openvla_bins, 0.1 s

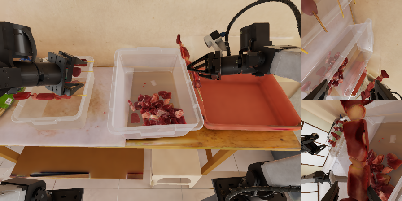R 135 -103 528, -90 2 43, 42 12 90, 40. L -214 -83 495, 42 -16 89, 28 -91 -30, 70. Camera 570, 2 -61 -79

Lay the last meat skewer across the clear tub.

118 129 126 119 122 136 0 134 127 128 134 136 129 193
